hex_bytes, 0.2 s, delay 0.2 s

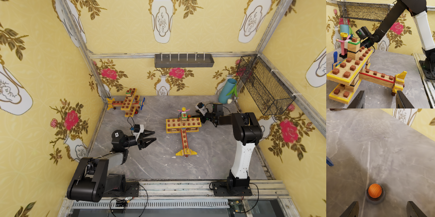R 233 818 632, -70 47 54, 59 -5 81, 55. L -65 669 367, 97 -2 23, 22 -7 -97, 37. Camera 882, -1 76 65, 100 2 0

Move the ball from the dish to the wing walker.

8008008007FA8028065FD800800800800800800969
